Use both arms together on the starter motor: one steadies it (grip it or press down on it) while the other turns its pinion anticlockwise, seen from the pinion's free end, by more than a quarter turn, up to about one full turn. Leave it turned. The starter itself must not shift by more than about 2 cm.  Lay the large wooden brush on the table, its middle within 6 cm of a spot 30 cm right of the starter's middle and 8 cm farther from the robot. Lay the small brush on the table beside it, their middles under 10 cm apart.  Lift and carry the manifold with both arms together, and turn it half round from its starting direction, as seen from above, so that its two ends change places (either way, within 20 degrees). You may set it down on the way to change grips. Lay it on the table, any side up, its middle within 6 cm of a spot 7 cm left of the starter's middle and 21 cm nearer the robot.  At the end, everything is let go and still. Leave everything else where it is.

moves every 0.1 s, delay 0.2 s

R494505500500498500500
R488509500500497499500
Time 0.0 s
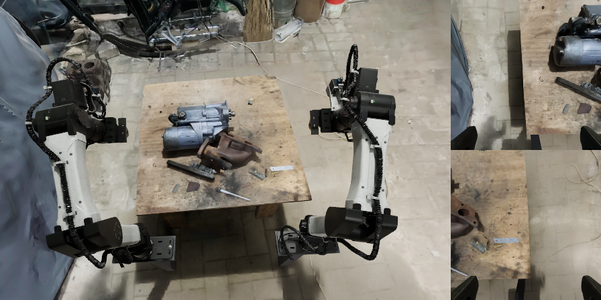C559 R574663367496588547600502504094 L412660360497588548600501505094

R473521501501492498495
R460527502504489498495
R452531502506487497493
R451531506508488496500
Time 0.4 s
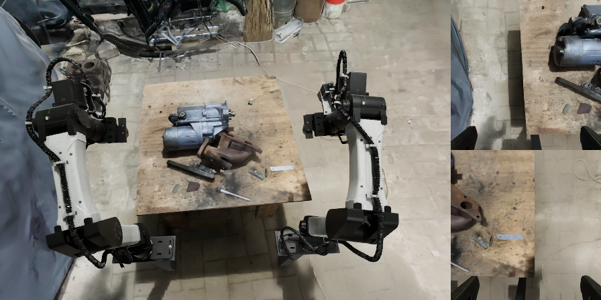C559 R568669366493590543599503512091 L412660360497588548600501505094

R450529510509488496494
R449529513510489496500
R446523514510489497494
R443518514511490498500
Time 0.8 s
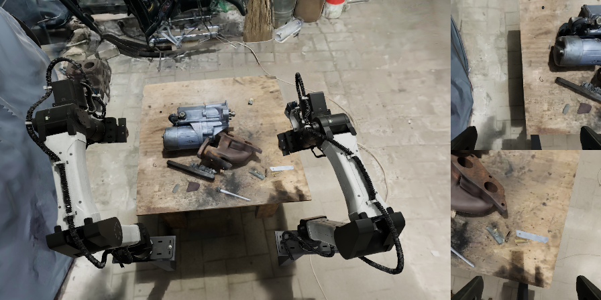C559 R550684363486591540595500532084 L412660360497588548600501505094

R439510515510490498494
R436510515508490498500
R434506515507490498494
R433498515508490498500
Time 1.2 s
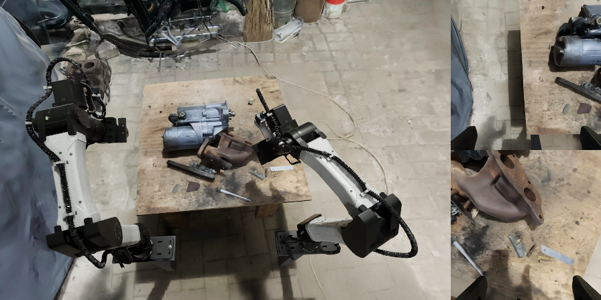C559 R529691363481589541587496550077 L412660360497588548600501505094

R430488516509489500494
R428483516510489501500
R428486514509489500494
R429489512508488499500
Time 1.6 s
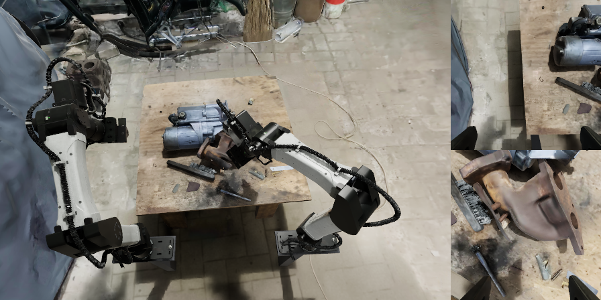C559 R507695363477589538576492564070 L412660360497588548600501505094

R429494511507487499494
R430498511506486498500
R433510509506485498494
R435520508506484497500
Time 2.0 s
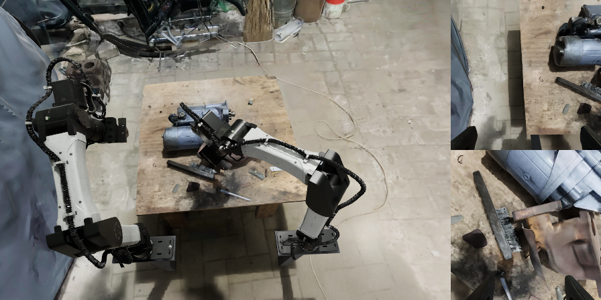C559 R483695364472588537565489575063 L412660360497588548600501505094

R444534505506484497495
R448541506506483498500
R457540506506484499495
R461537506506485501500
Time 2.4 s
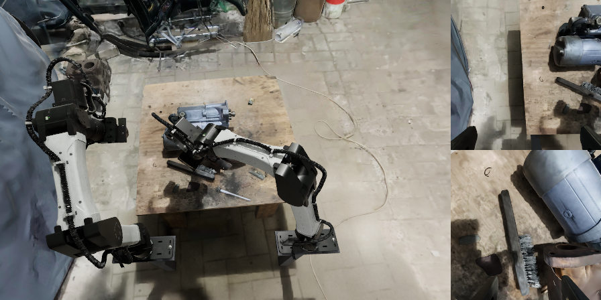C559 R465705365470589534552485584057 L412660360497588548600501505094

R466529505505487502500
R469525503504488503500
R475519501503490502500
R480514500502492502500
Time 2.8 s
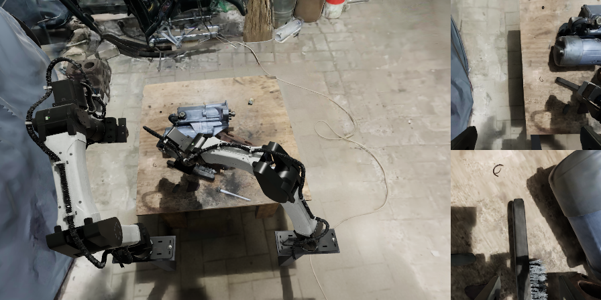C559 R457717366468589533540481589053 L412660360497588548600501505094

R484507499502494502500
R487503498501496503500
R488502498501497502500
R490503497500497502500
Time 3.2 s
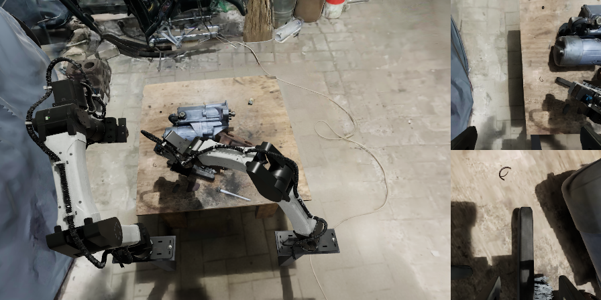C559 R454721367466588533536479591053 L412660360497588548600501505094

R491504497500497501500
R491503497500497501500
R491504497
R491504497
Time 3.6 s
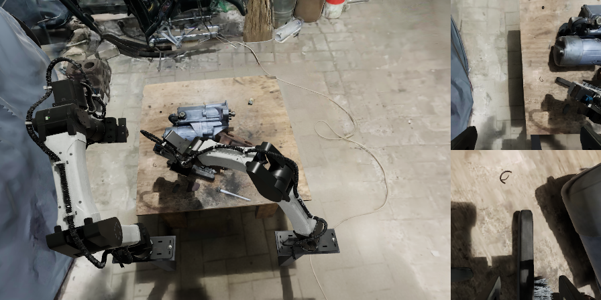C559 R453721367465588533535479591053 L412660360497588548600501505094

R491504497
R491504497
R491504497
R492503497
R493499499
R495496501
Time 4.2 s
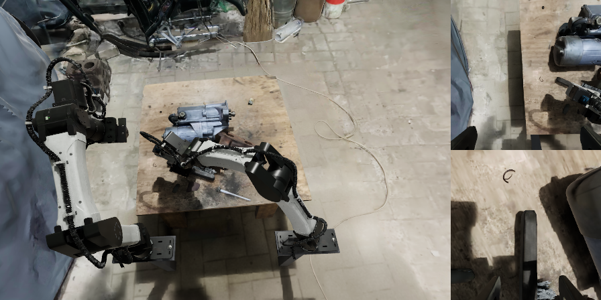C559 R453723366466588532534480592053 L412660360497588548600501505094

R496495503
R497495503
R497495502
R497495502
R497496503
R497495503
R497495502
R497496502
R498496502
R498496502
R498496502
R501508504
R504519506
R506527506
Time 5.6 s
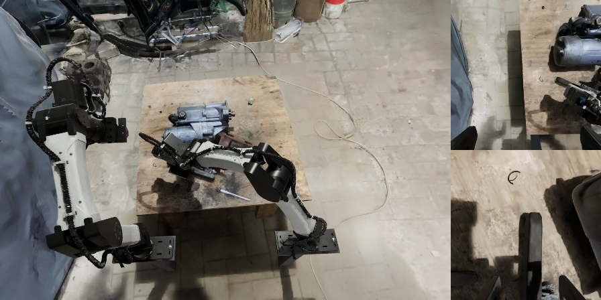C559 R452723366465588532533480592053 L412660360497588548600501505094

R510534505
R508531505
R507526506
R506517507500502500494
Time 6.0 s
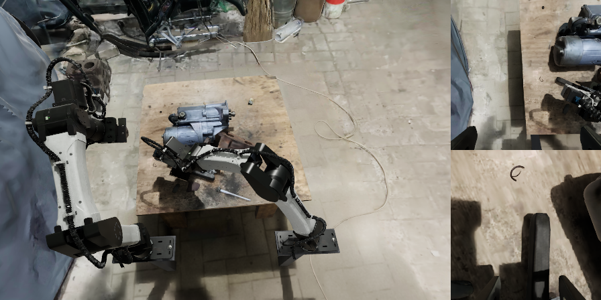C559 R451729365463587532532480593053 L412660360497588548600501505094

R506511505500502500494
R507508504500502500488
R509509503499502499488
R510509503499502498488
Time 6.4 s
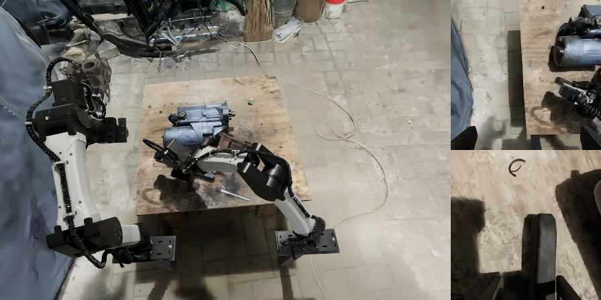C559 R451732366462587532532479592046 L412660360497588548600501505094

R510509502499502498488
R510509501498501498488
R510509501498501498488
R510509500498501497488
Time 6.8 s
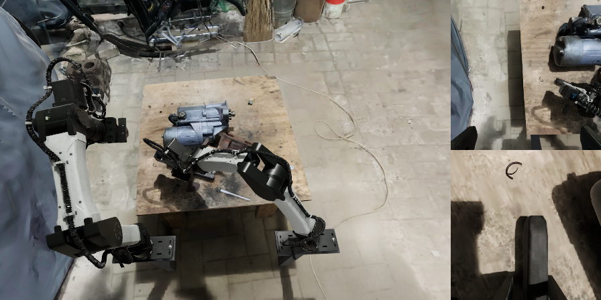C559 R450732367461586533533479592028 L412660360497588548600501505094

R510510499498501497488
R510510499498502497489
R510510500498502497494
R511510500498502497494
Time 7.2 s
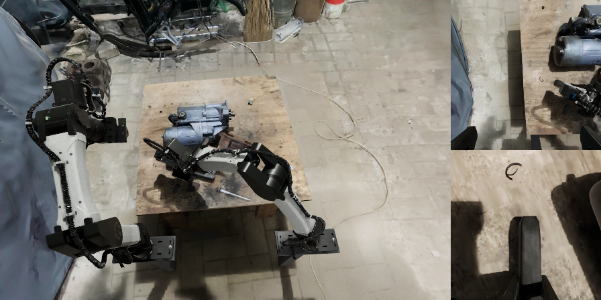C559 R450732367461586533532479592019 L412660360497588548600501505094

R510506500498502497494
R509503499498502497504
R506494498498502497500
R504485497498502497500
R496474491498502497500
R488466484499502498500
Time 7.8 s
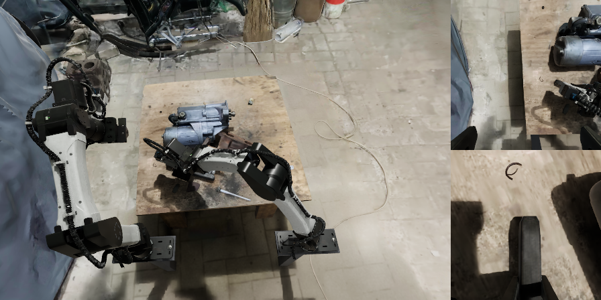C559 R451732367461586533532479592019 L412660360497588548600501505094

R488456479499502499500
R494452478498503497500
R505453485498505496500
R510451492499506496500
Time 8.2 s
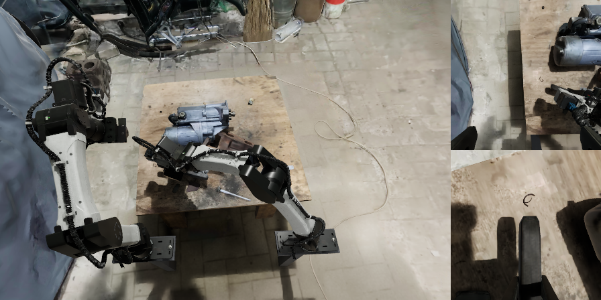C559 R444722362459586531530480593019 L412660360497588548600501505094

R514462496500506496500
R516470497500505495500
R516479498501505496500
R514483499501505497500
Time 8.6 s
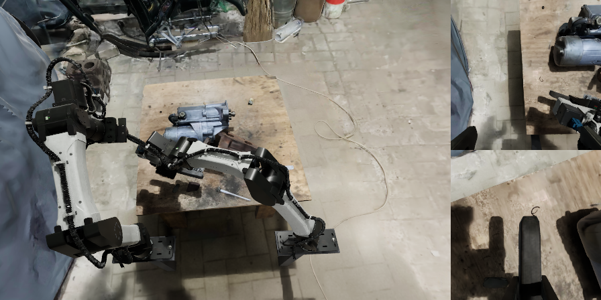C559 R441711359459586529530482594019 L412660360497588548600501505094

R513485501502505497500
R511483502502505498500
R510483503503504499500
R509483503503504499500
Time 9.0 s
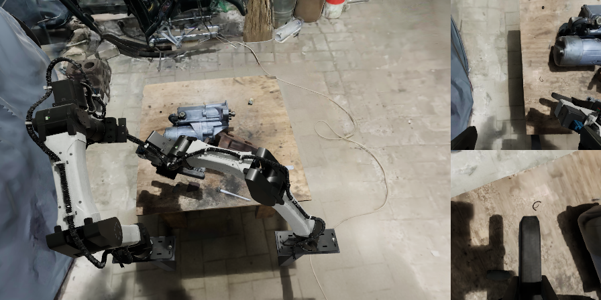C559 R443711358462588528530483594019 L412660360497588548600501505094

R509484503503504499500
R509484503503504499500
R509484503503504499500
R509484503503504499500
R507484503503504500500
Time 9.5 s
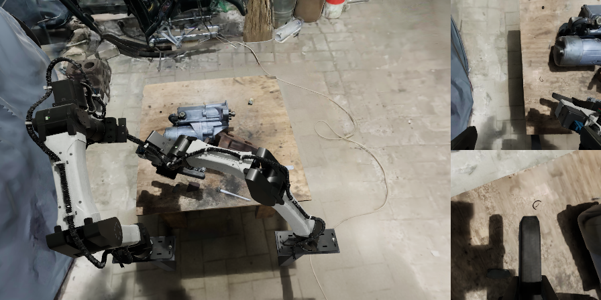C559 R443710358462588528530483594019 L412660360497588548600501505094

R505484502503503501500
R503485501502502502500
R502485501502501503500
R501485501501501503500
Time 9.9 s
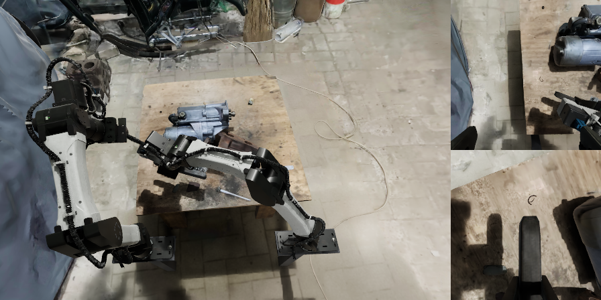C559 R445710359466589531532481593019 L412660360497588548600501505094

R502486501
R501487501
R501487501
R501487501
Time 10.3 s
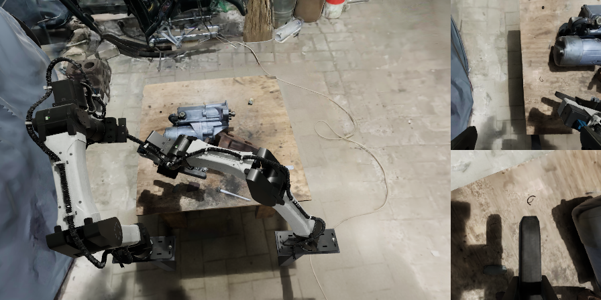C559 R445710359465589531533481592019 L412660360497588548600501505094

R501487501
R501487501
R501487501
R501487501
R501487501
R501487501
R501488501
R501491501
R501496501
hold
R501504501
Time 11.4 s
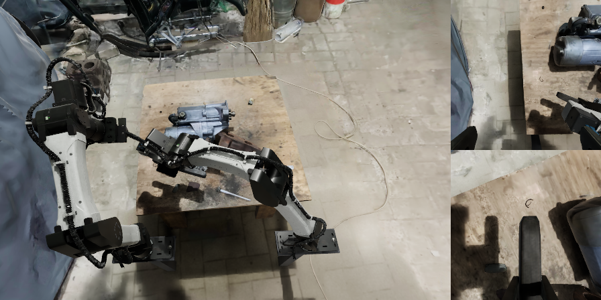C559 R445706359463587532533480592019 L412660360497588548600501505094

R501504501
R506498499
R511492498
R524477494500501500500
R536466491500502500500
R548459490499503500500
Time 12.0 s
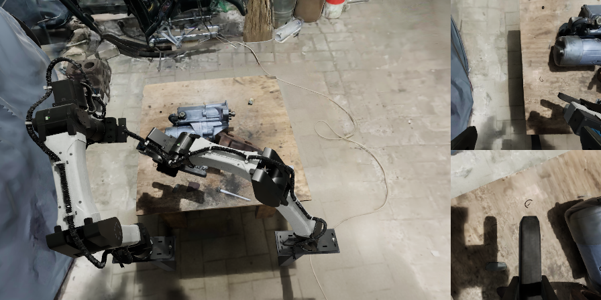C559 R446703358462587532534480592019 L412660360497588548600501505094

R554458492499504500500
R560468502498504498500
R563479509496504497500
R563495520495503496500
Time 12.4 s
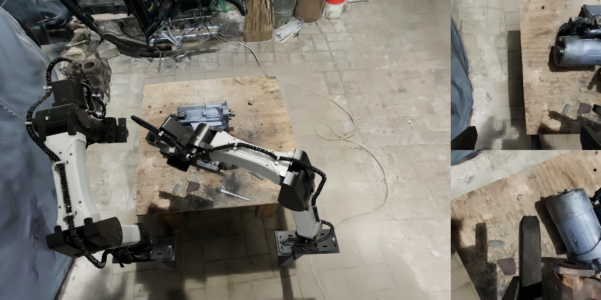C559 R459684356458584536537480591019 L412660360497588548600501505094

R562505526495500496500
R557514531495498496500
R552516534495496498500
R547516536495495499500
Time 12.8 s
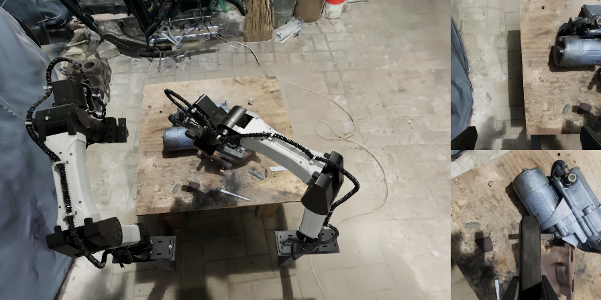C559 R481675366462583540547480586019 L412660360497588548600501505094

R545515536495494500500
R543514536496493501500
R542515537496493502500
R538520540496493503500
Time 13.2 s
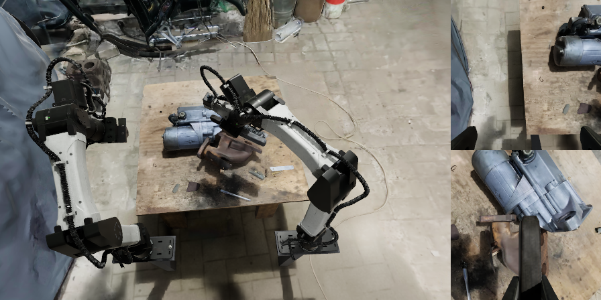C559 R500676381465584542552480583019 L412660360497588548600501505094

R534525544496493503500
R526536550493494503500
R521544553491495504500
R515551554489497504500
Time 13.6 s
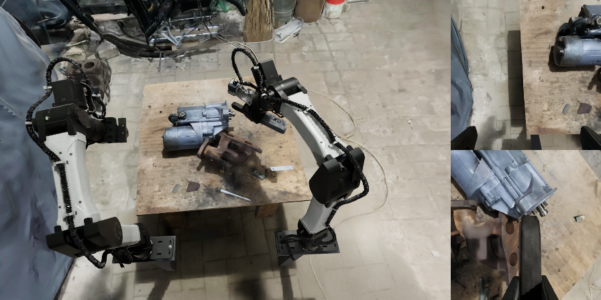C559 R517677395466584542555481582019 L412660360497588548600501505094

R511556551489498505500
R508559550488499505500
R508562548488500506500
R509565548488501506500
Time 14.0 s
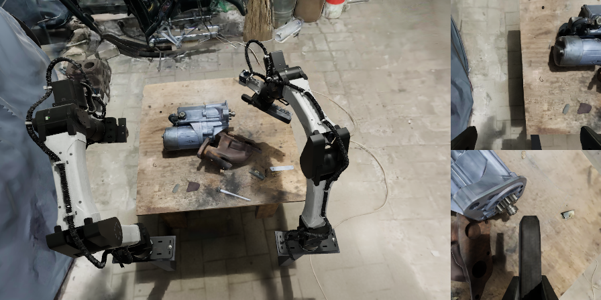C559 R526688414467586538558487580019 L412660360497588548600501505094

R510569544487501506500
R506568532488500505500
R503567520489498504500
R498566505490497504500
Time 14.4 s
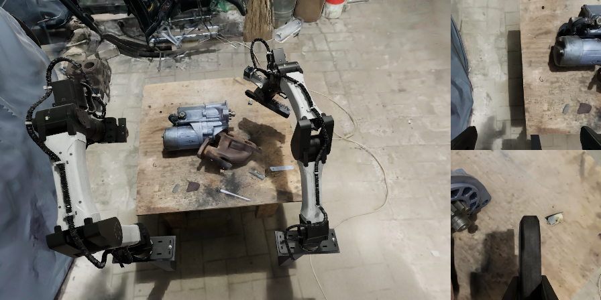C559 R530702432467587536563492577019 L412660360497588548600501505094

R496564503493496505500
R494562502495496505500
R493562503497496505500
R494556504498496505500
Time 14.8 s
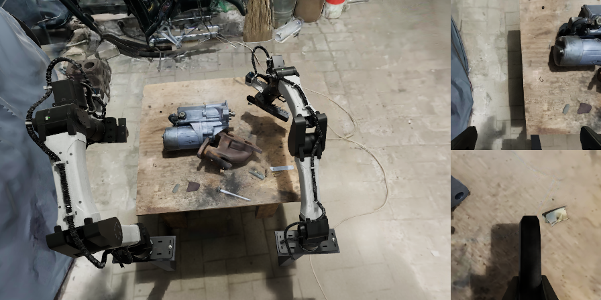C559 R532715435468590531564497577019 L412660360497588548600501505094

R494553504498496505500
R494548504499496505500
R494549502498496505500
R495550499496496504500
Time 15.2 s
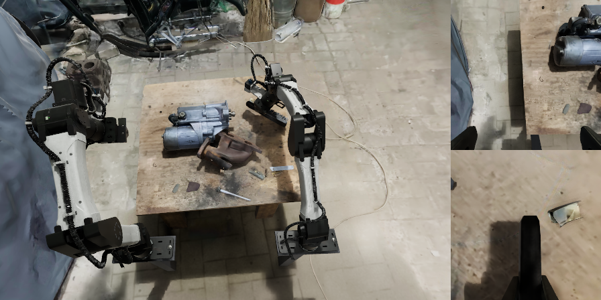C559 R532724435468590531564497577019 L412660360497588548600501505094

R495547498496496504500
R495543498496496504500
R495541496496496504500
R495539496495496504500
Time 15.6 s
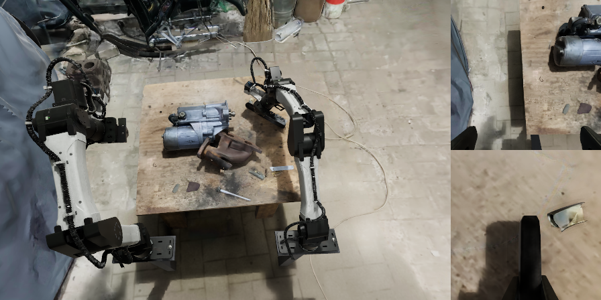C559 R532728436467589532564496577019 L412660360497588548600501505094

R496538495495496504500
R496536495495496504500
R495536495495496504500
R496536494495496504500
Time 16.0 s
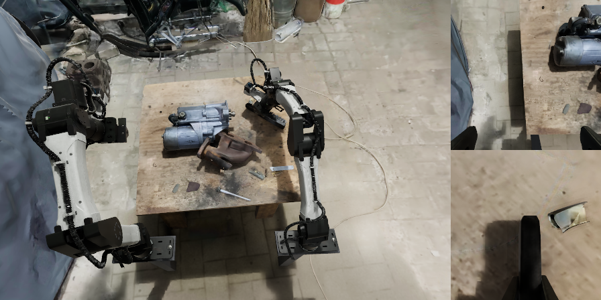C559 R532729437467589532564496577019 L412660360497588548600501505094

R496536494495496504500
R496536494495496504500
R496535494495496504500
R495535494495496504500
R496532494495497503500
R497523495496497503500
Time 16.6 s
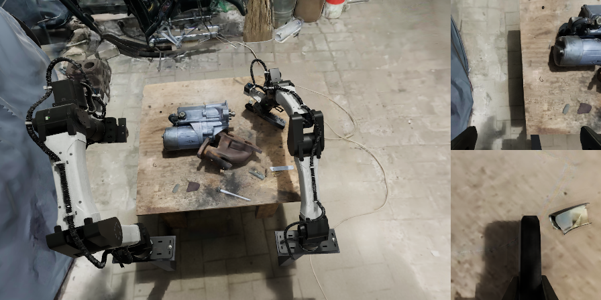C559 R531731437466589532563496577019 L412660360497588548600501505094

R498521494496498502504
R498520494496498502500
R498521494496498502500
R498521494496498502500
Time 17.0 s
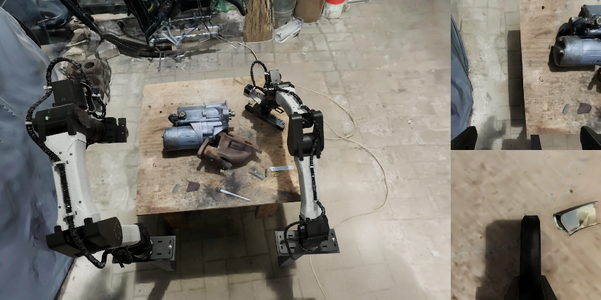C559 R531732436465588531563497578018 L412660360497588548600501505094

R500509497498499501538
R501497500500500499538
R501497500500500499523
R501497500
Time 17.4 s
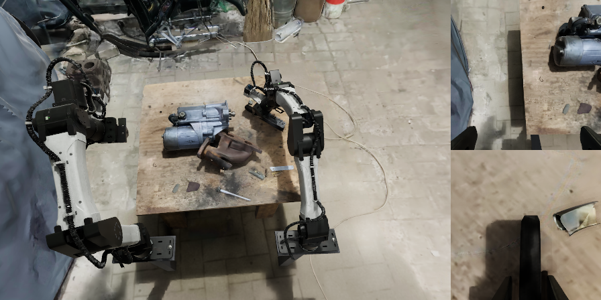C559 R531732436465588531563498578043 L412660360497588548600501505094

R501491500
R501484500501500500500
R501466499503500500500
R501449497503500500500
R500438481504499500500
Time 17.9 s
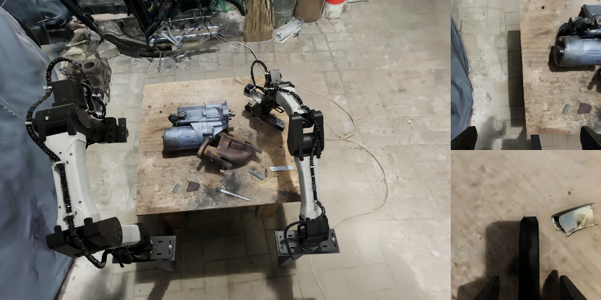C559 R531731437465588532563497578055 L412660360497588548600501505094

R499430466505498499500
R498441442502496499500
R498459431500494498500
R495478425498493497500
